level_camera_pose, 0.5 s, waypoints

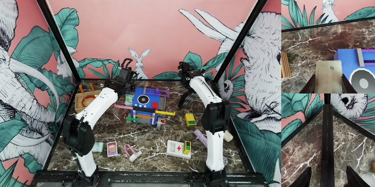R 360 713 644, 56 72 42, 62 -2 -79, 59. L -66 654 578, 11 73 68, 99 0 -17, 39. Camera 888, 0 77 63, 100 -1 0
R590678411556572542562498421059 L483663395511573568599500483039

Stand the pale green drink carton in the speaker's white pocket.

R590678411556572542562498421060 L484664395511572568599501484029
